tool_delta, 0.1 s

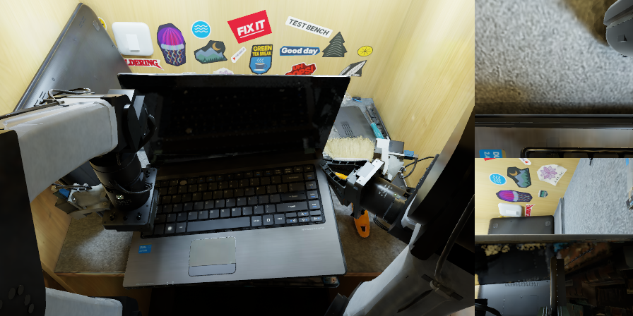R 162 465 367, -68 14 72, 21 98 1, 8. L -152 510 276, 2 100 0, -1 0 100, 0. Camera 550, 1 77 64, 100 -1 0

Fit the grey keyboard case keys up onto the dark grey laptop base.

R480516506493501485513 L501483515508500500500
